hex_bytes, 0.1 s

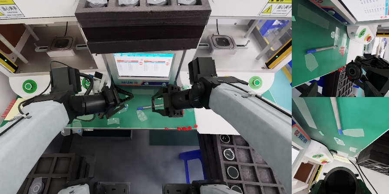R 35 432 225, -71 68 21, 4 33 -94, 46. L -68 415 230, 76 52 39, 52 -85 11, 66. Camera 548, 0 86 51, 100 0 0

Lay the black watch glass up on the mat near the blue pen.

83E7FB7FF80488079D93382979F7BD88F7FC84649A
